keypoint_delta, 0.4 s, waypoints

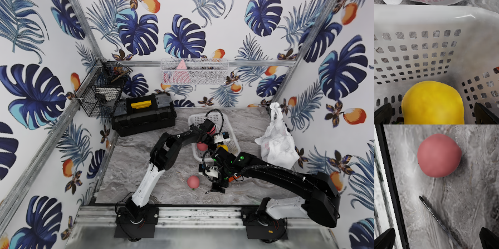R 128 775 282, -37 93 2, 19 6 98, 94. L 210 827 493, 77 62 -15, -9 -13 -99, 94. Camera 878, 0 77 64, 100 0 0

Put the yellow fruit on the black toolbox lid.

R500499500498500496501501505 L506513496503504512497500503
